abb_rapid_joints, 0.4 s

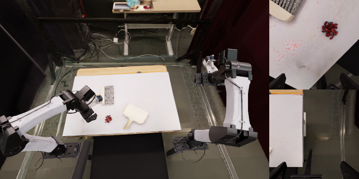R joints -13 77 96 -85 -5 -12, 268 -445 309, 42 0 -91, 0 -100 0, 94. L joints -43 82 62 -62 1 10, 192 214 131, 10 -10 -99, -81 -59 -2, 94. Camera -131 -48 920, 52 -2 -85, -5 -100 -1
T_ROB_R: MoveAbsJ [-13.0,77.0,96.3,-85.3,-5.3,-12.4], vmax, fine, tool0;
T_ROB_R: g_MoveTo 93.8;
T_ROB_L: MoveAbsJ [-43.5,81.7,62.1,-62.4,0.7,10.0], vmax, fine, tool0;
T_ROB_L: g_MoveTo 93.8;

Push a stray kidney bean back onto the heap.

Stop;
